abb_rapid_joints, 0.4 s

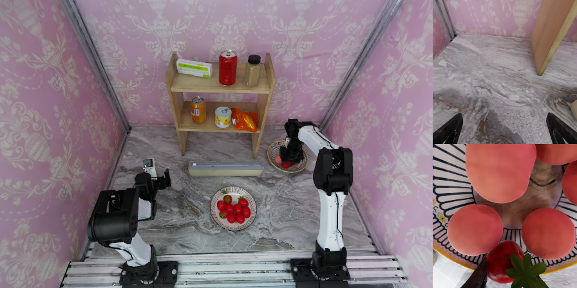R joints 3 132 111 -70 -1 12, 442 -285 52, -1 1 -100, -16 -99 0, 37. L joints 6 94 20 53 4 -2, 385 333 81, 93 3 -36, 5 -100 5, 94. Camera -135 73 885, 65 -1 -76, -2 -100 0
T_ROB_R: MoveAbsJ [2.9,131.5,110.8,-69.9,-0.5,11.9], vmax, fine, tool0;
T_ROB_R: g_MoveTo 37.0;
T_ROB_L: MoveAbsJ [5.6,94.2,19.6,53.3,4.0,-1.8], vmax, fine, tool0;
T_ROB_L: g_MoveTo 94.0;

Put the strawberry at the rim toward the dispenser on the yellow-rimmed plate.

T_ROB_R: MoveAbsJ [2.3,131.8,109.7,-68.9,-0.5,12.0], vmax, fine, tool0;
T_ROB_R: g_MoveTo 32.3;
